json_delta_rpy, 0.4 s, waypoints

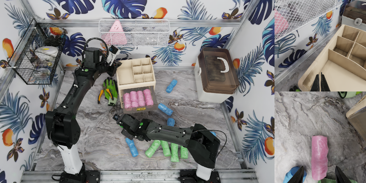R 253 64 83, 44 27 -85, 80 -56 24, 52. L 532 113 296, 63 -64 -44, -73 -69 -4, 5. Camera -86 26 944, 56 -1 -83, -1 -100 1

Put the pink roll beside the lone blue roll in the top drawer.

{"right": {"position": {"x": 16.4, "y": -1.6, "z": -68.0}, "rotation": {"roll": 0.1, "pitch": 0.5, "yaw": -0.5}, "grip": 0.56}, "left": {"position": {"x": -5.6, "y": 3.5, "z": -26.2}, "rotation": {"roll": 1.0, "pitch": 5.4, "yaw": 0.7}, "grip": 0.06}}
